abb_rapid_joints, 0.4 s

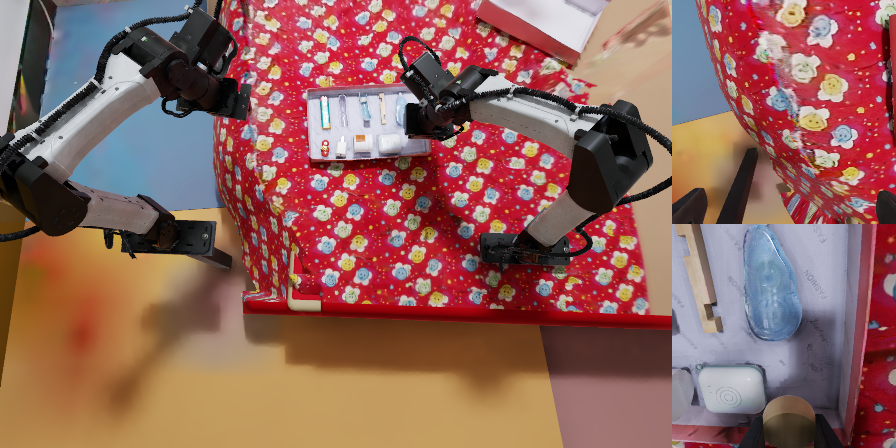R joints 46 100 70 -47 2 44, 253 -151 79, 18 15 -97, 5 -99 -14, 28. L joints -34 80 72 -67 -3 -26, 242 254 184, 24 -10 -97, -15 -99 6, 93. Camera -161 10 917, 22 1 -98, 4 -100 -1
T_ROB_R: MoveAbsJ [46.4,99.5,69.9,-47.2,1.7,44.0], vmax, fine, tool0;
T_ROB_R: g_MoveTo 28.3;
T_ROB_L: MoveAbsJ [-34.4,80.3,72.3,-67.3,-3.1,-25.8], vmax, fine, tool0;
T_ROB_L: g_MoveTo 93.2;

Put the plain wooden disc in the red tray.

T_ROB_R: MoveAbsJ [46.5,99.9,70.0,-48.1,2.1,44.1], vmax, fine, tool0;
T_ROB_R: g_MoveTo 0.0;
T_ROB_L: g_MoveTo 94.0;
